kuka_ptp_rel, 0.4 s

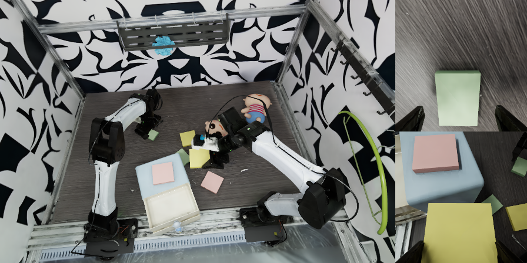R joints 31 71 59 -52 -37 -51, 190 -77 192, 2 69 -72, 100 -1 1, 74. L joints -21 133 109 -65 -9 -79, 437 171 33, 9 14 -99, 85 -52 0, 78. Camera -170 -38 909, 55 -3 -83, -8 -100 -2

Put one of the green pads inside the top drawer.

R: PTP_REL {A1 11.30, A2 3.43, A3 5.59, A4 3.76, A5 3.66, A6 8.33}
R: GRIP(59.1)
L: PTP_REL {A1 -0.01, A2 0.02, A3 -0.89, A4 1.03, A5 0.00, A6 0.17}
L: GRIP(77.0)
